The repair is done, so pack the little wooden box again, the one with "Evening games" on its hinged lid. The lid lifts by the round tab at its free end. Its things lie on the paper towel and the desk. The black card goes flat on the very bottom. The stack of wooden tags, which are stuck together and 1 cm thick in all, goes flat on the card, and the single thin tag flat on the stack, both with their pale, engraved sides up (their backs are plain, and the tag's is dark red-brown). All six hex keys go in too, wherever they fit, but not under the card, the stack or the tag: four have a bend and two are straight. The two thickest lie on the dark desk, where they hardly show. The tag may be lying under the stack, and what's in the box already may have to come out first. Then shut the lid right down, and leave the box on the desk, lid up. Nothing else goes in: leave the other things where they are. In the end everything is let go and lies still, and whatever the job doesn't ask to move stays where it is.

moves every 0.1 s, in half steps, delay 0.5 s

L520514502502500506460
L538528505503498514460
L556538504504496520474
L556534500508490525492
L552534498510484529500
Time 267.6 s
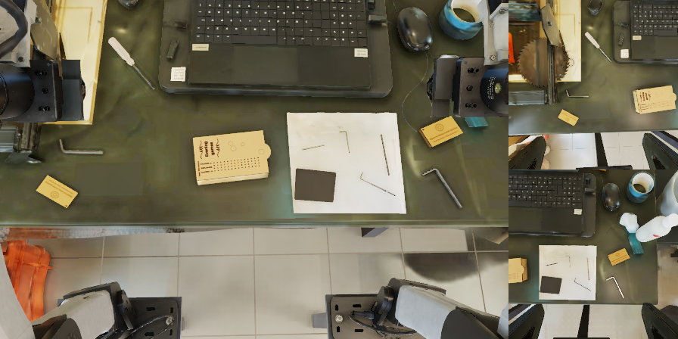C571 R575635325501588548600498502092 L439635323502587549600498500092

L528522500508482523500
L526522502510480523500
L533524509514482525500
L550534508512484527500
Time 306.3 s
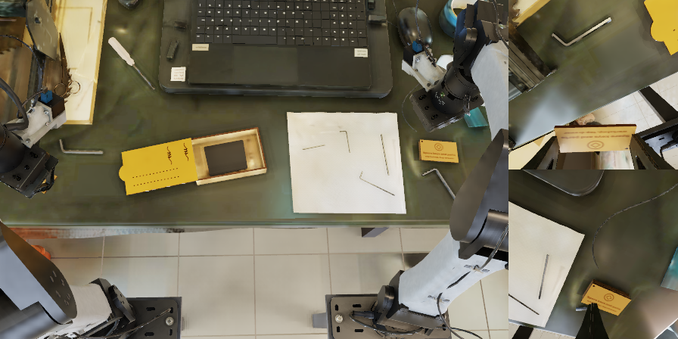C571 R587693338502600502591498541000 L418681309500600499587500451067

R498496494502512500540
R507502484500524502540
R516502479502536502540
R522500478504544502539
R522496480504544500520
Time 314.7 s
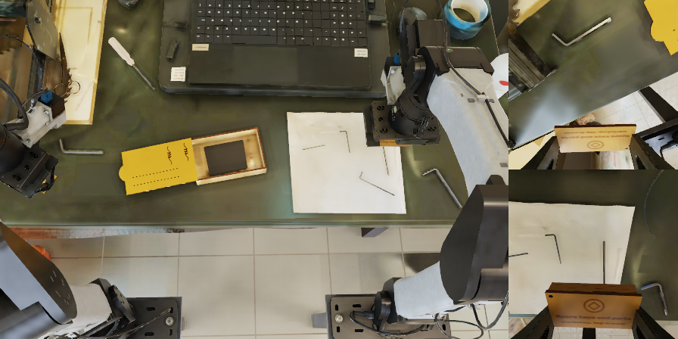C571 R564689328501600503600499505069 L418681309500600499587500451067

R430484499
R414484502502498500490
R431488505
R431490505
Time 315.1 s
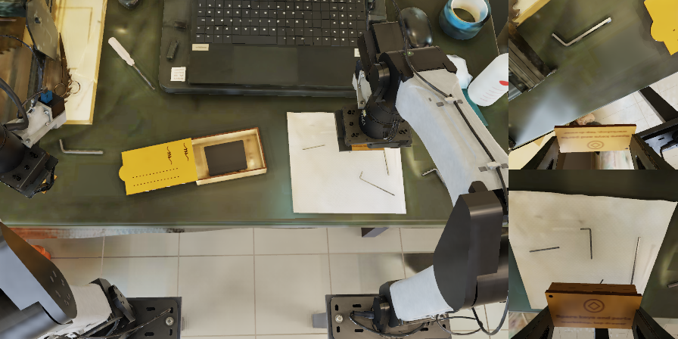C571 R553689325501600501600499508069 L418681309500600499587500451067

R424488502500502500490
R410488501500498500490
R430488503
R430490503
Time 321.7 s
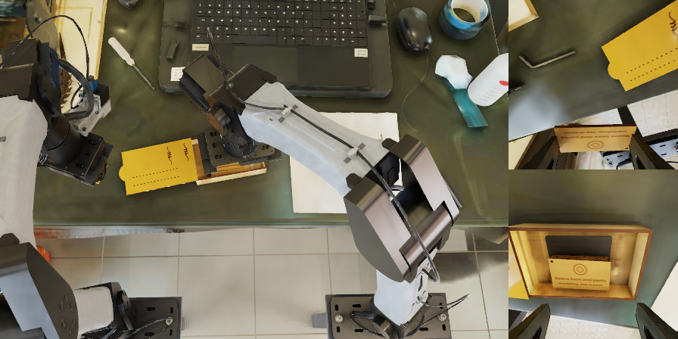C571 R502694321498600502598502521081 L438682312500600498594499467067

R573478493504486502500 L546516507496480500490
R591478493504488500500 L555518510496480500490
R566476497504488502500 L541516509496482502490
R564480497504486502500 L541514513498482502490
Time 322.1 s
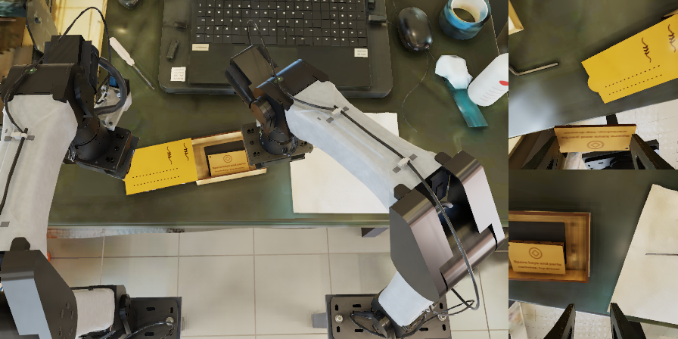C571 R516691320498600502597501523031 L448682314500600500597500475067

R573484493502486500500 L545510515500480502490
R589484491502486500500 L555510520500480502490
R565480493504486500500 L541506521500482500490
R565482491504484500500 L542504525502482500490
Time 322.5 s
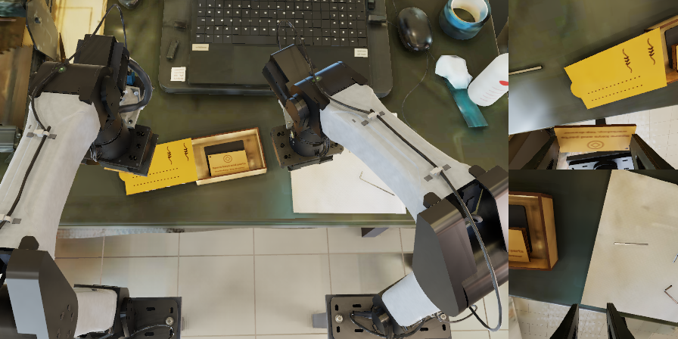C571 R528691319499600501597501526028 L455683315500600499598500481067

R573484491504484500500 L548502526504482500490
R589484489502486498500 L560504529504482500490
R565482491502486500500 L544502523504484500490
R565484491502484498500 L544504523502482502490
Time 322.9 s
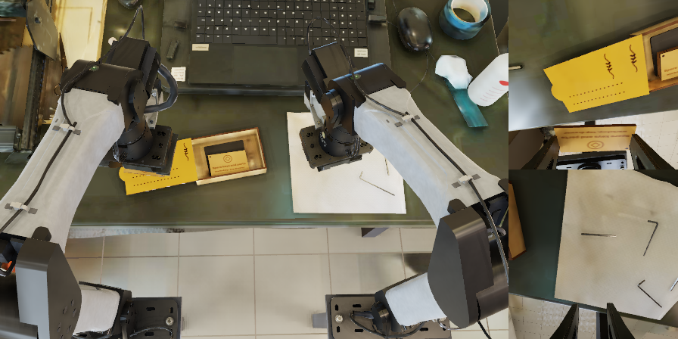C571 R539691319499600500596501528028 L462685315500600497599500487067

R573486489502484498500 L550504524502482502490
R589486487502484498500 L560506527502480502490
R565486489504484498500 L545504521502482502490
R565486489504482498500 L544504523504482500490
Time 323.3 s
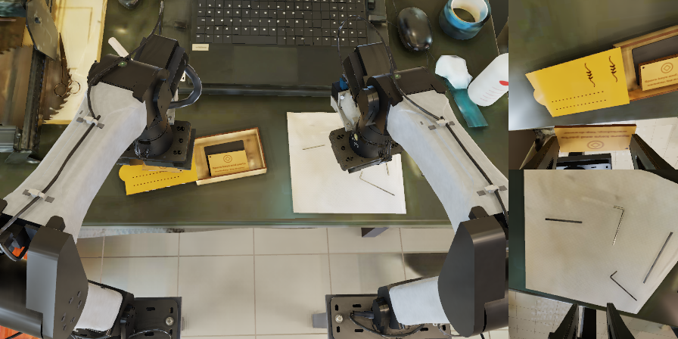C571 R551691318499600499595501531028 L470686316500600498600500493067

R573486487504482498500 L550504524504482500490
R589486487502484496500 L560508525504482500490
R565486487502484496500 L547508522502484502490
R565486489502484496500 L539514521502484502490
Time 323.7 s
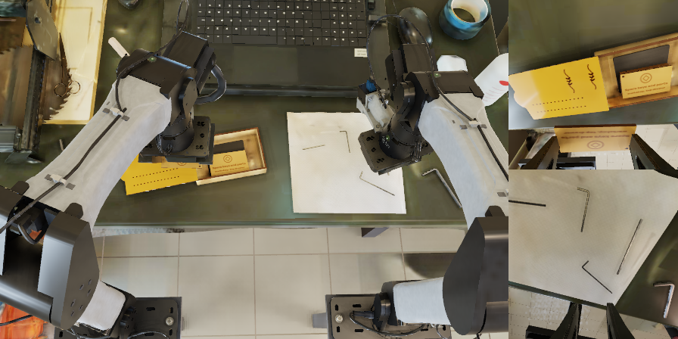C571 R563691317499600498594501534028 L477687318499600497600501499067

R575488490502484498500 L535520521502484500490
R587488489502484498500 L539528519502486500490
R567488495502484498500 L531522516502488502490
R554498502504482496500 L527522514502490502490
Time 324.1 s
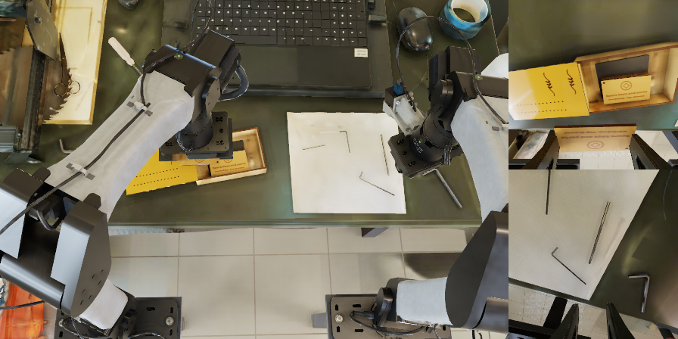C571 R574691316499600498593501537027 L484687319499600498600501505067

R548506506504484496500 L525522516502490500490
R548512506504488496500 L523524516502490500490
R542514501502490496500 L519524511502492502490
R532510498502490498500 L517520509500494502490
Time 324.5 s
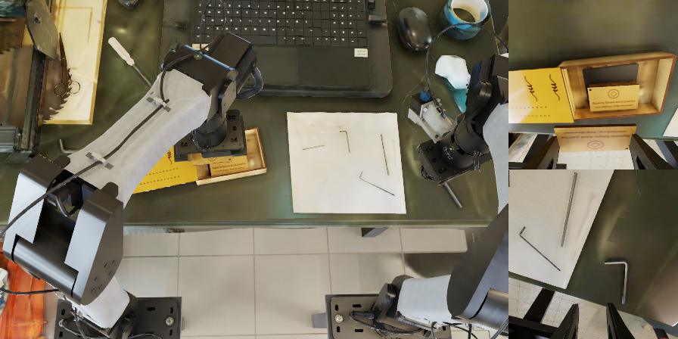C571 R585692314499600498592502539027 L489690321499600498599501511067

R520512496500492498500 L514522507
R515514493500492498500 L510524507500496504490
R511516493 L510522507
R513516493 L508524503500496504490
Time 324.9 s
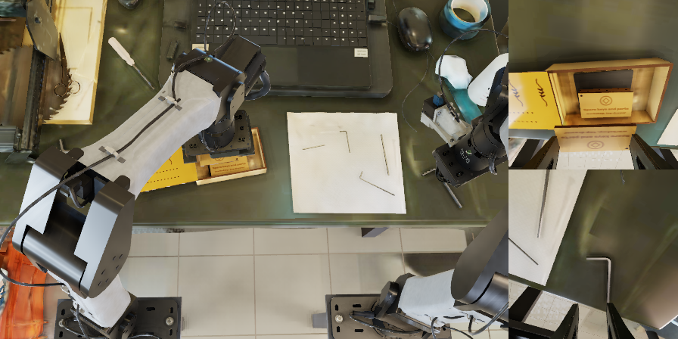C571 R592694314499600499590501544027 L492693322500600499599500515067

R513516493 L508526501
R513516493 L506530498498496504490
R511510493 L502528496496496504490
R509504493 L500528494494496506490
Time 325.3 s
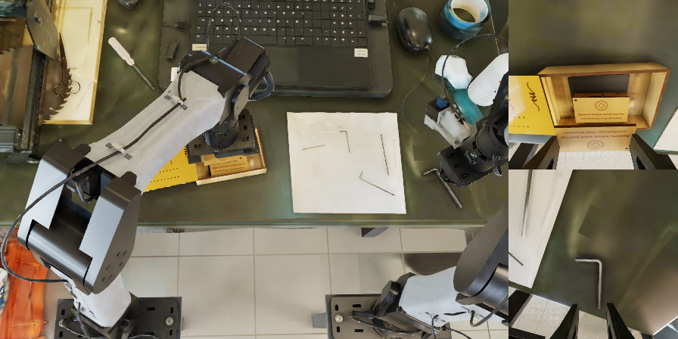C571 R594696314499600500588500547027 L493694323500600499599500517067

R508500495 L498526494494498506490
R508498495 L498524494496498506490
R508498495 L498520496496498506490
R508498495 L498520494496498506490
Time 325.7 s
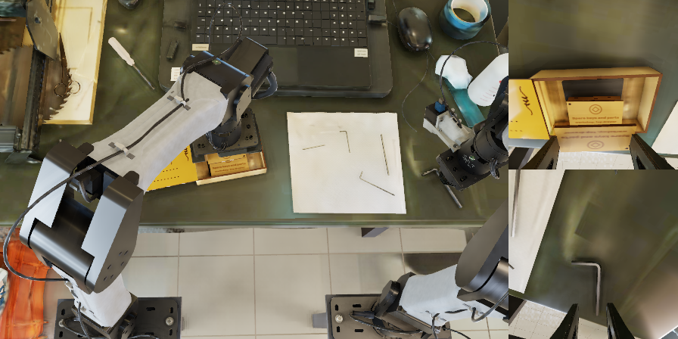C571 R595699314499600500588500547027 L494695324502600501598498518067

R508498495 L498520494496500506490
R508498495 L498520496496500504490
R506498496 L500520496
R506498498 L498520494496500506490
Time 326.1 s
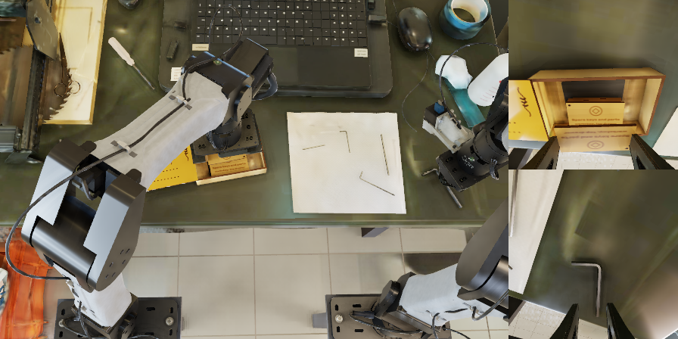C571 R595700314499600500588501547027 L494695324501600500598499519067

R504498498 L498520496498500506490
L498520496496500506490
L498520494496500506490
L500520494496500504490
L498520496496500506490
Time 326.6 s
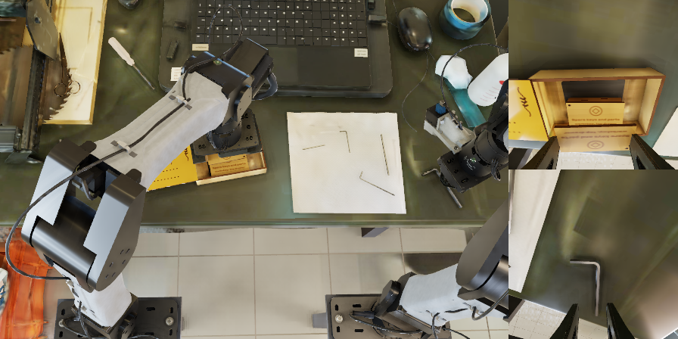C571 R596700314499600500588501548027 L494695324501600500598499519067

L498520494496500506490
L498520496496500506490
L498520496496500506490
L500520494496500506490
L500520496
L500520496
L500520494
L500520496
L500518496
L500518496
L500520496
R502520498 L503536488498504504490
R504544494500504500500 L505554480498508504490
R503546490 L502560476496508506490
R499542490494502504500 L498552480494506506490
R497534492492502503500 L497542490496504506490
R495532492490500505500 L497538492496504506490
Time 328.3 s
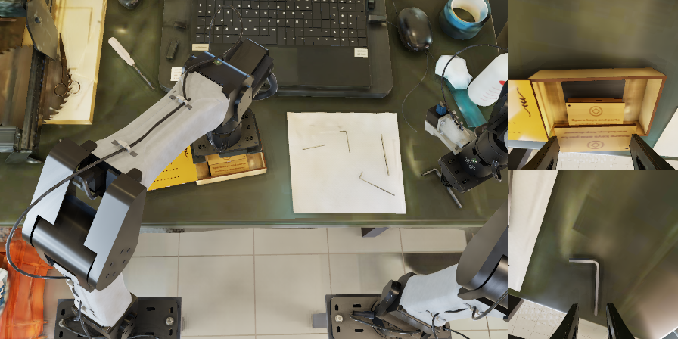C571 R596700314500600500588500548027 L495696324501600501598499519067

R493528489490500505500 L497536492496504506490
R493526491492500505500 L497534492494504506490
R493524491492500505500 L497530490494502506490
R493526491490500505500 L497526492496502506490
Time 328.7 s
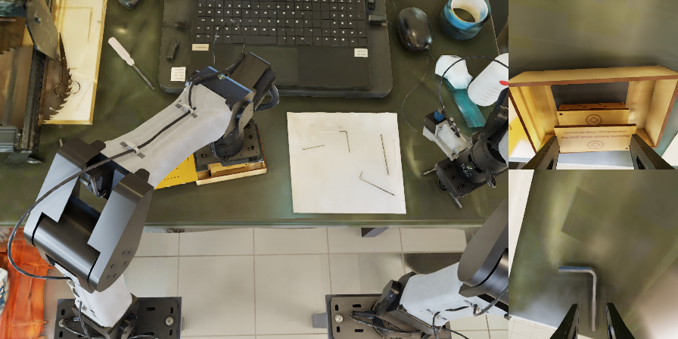C571 R597705313501600501588499547027 L495701322502600501599498516067

R493526491490500505473 L497522492496502506514
R493526491490500505473 L497522492496502506513
R489524487489500509492 L497522492496502506511
R487524487489500509500 L497522492496502506500
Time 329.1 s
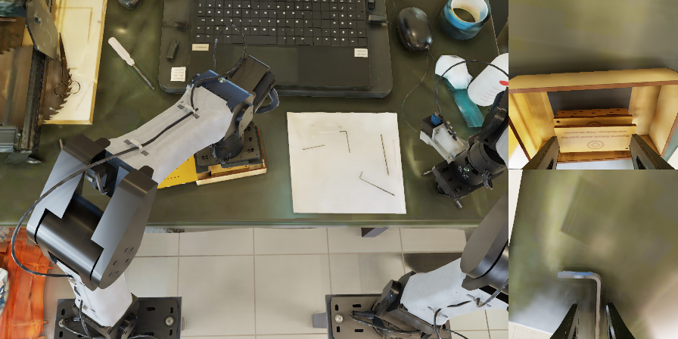C571 R597708312499600499588501547027 L495703322502600501599498516067

R489524487489500509500 L497522492496502506500
R489524487489500509500 L497522492496502506500
R492504493496500504497 L500498496502502502500
R496482500502500500497 L504472504508502497500
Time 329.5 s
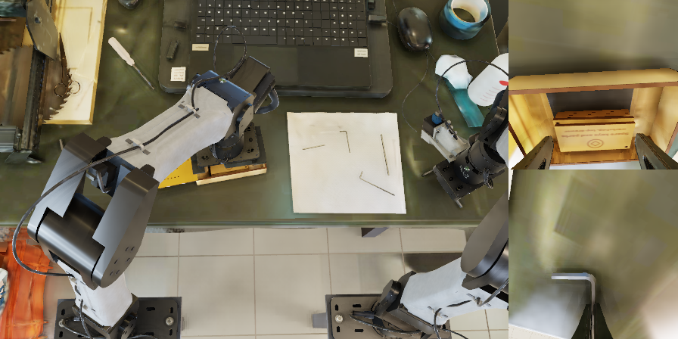C571 R598708313501600499588500547004 L495704322502600501599498516078

R498466504508500499497 L505450510513500493500
R501452508512500495497 L505434514517500491500
R501440512512498495497 L495422516517508491500
R497436510508494499497 L485416515512516495500
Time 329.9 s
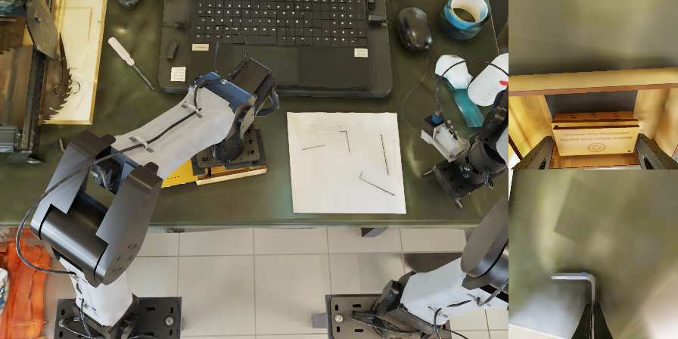C571 R598708313501600499588500547004 L495705321501600499599500515078

R483428517506488498497 L460420521512528497500
R466420528508484497497 L443422532514536495500
R466434528508484497497 L447432532514532495500
R450450530508482497497 L454448529512536495460
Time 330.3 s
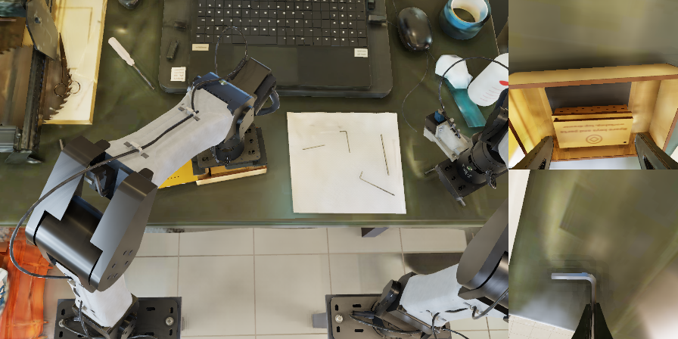C571 R597704312502600502588497547004 L496702321502600501599498515078

R436460527504480498497 L456462525510542497460
R430464525502480498497 L454466523510540499470
R428468527504480498497 L452468518508540499488
R424472526504480498497 L451472514508542499495
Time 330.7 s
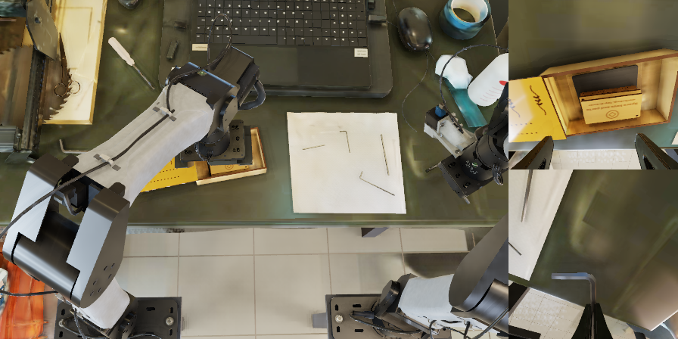C571 R594695312502600502586497551004 L489695321502600501600498503078

R418476526504480498497 L447476512506540500500
R416478526504480498497 L447478508506542500500
R416478526504480500497 L446480504504542500500
R416480526504482500497 L446482504504542500500
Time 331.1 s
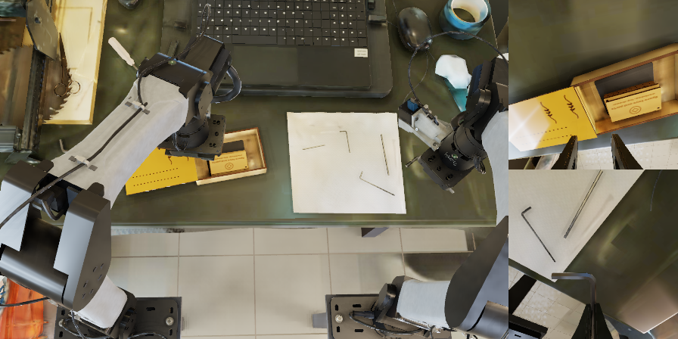C571 R584691314502600502577497563004 L481693323502600502599498485030

R414484526502480500497 L446482504504542500500
R412488523498480500497 L446484502504542500500
R414492520496480500497 L446484502504542500500
R412494521498480500497 L446482502502542500500
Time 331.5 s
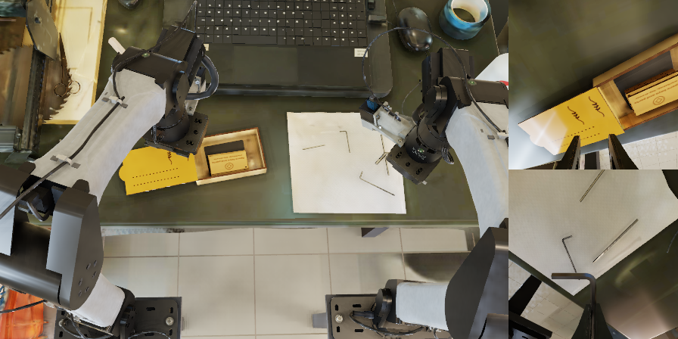C571 R570689317502600502566497575004 L473692325502600502594499467028

R410492521498480500497 L446482502502544500500
R410494519498480500497 L446482504504542500500
R410494519498480500497 L447484506504544500500
R408494519496478500497 L445484506504544502500
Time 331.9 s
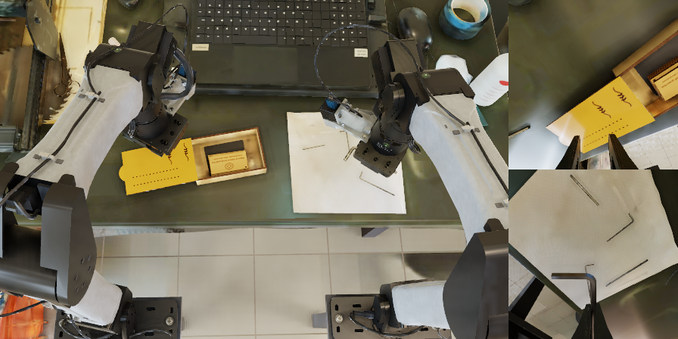C571 R556688319502600503554496584004 L465692326501600501586499450028

R408494519496478500497 L445484508504542502500
R408496519498478502497 L443484510504542502500
R406496517498478502497 L443484510502542502500
R407496515498476502497 L443486514502542502500
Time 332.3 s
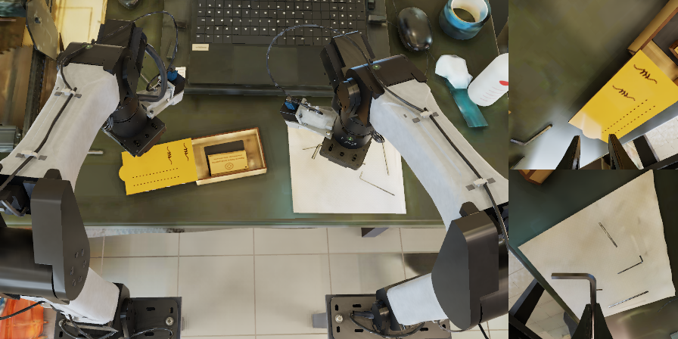C571 R542687322501600503541497591004 L457692327501600499575499434028

R405496515496474500497 L443486518504542502500
R403498513496474500497 L440486520506544502500
R403500515498472502497 L440484520506542502500
R403502513498470502497 L440484520506544502500
